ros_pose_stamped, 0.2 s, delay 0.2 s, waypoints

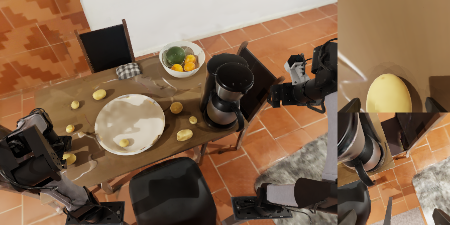R 274 -353 310, 48 0 -87, 1 -100 0, 92. L 211 458 35, -12 -2 -99, 99 5 -12, 79. Camera -127 29 848, 56 -1 -83, -3 -100 -1
right_pose: {position: {x: 0.2744, y: -0.3533, z: 0.3097}, orientation: {x: 0.968, y: 0.005, z: 0.250, w: 0.000}}
right_gripper: {position: 0.0920}
left_pose: {position: {x: 0.2114, y: 0.4575, z: 0.0346}, orientation: {x: -0.687, y: -0.724, z: 0.047, w: 0.036}}
left_gripper: {position: 0.0786}

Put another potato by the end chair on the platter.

right_pose: {position: {x: 0.2744, y: -0.3533, z: 0.3098}, orientation: {x: 0.968, y: 0.005, z: 0.250, w: 0.000}}
left_pose: {position: {x: 0.2051, y: 0.4552, z: 0.0294}, orientation: {x: -0.693, y: -0.718, z: 0.052, w: 0.040}}
left_gripper: {position: 0.0393}
